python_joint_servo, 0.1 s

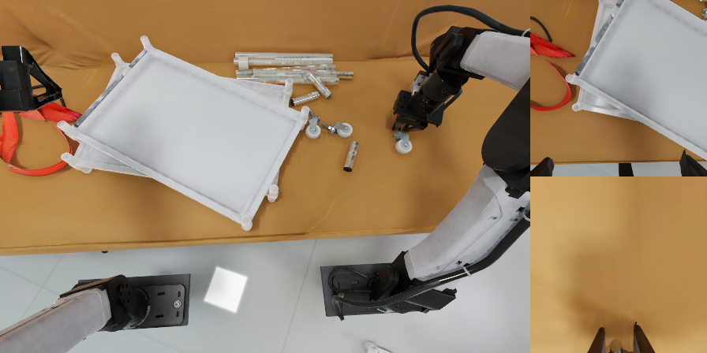R joints -18 121 88 -55 2 5, 380 -379 13, 2 -3 -100, -40 -92 2, 18. L joints 13 76 98 -84 7 12, 272 295 302, 48 0 -88, 0 -100 0, 92. Camera 50 0 556, 36 -4 -93, -5 -100 2
right.servo_j([-0.318, 2.114, 1.534, -0.968, 0.031, 0.092])
right.gripper.move(0.018)
left.servo_j([0.233, 1.333, 1.712, -1.472, 0.125, 0.214])
left.gripper.move(0.092)

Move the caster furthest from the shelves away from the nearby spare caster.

right.servo_j([-0.324, 2.108, 1.546, -0.981, 0.023, 0.086])
right.gripper.move(0.040)
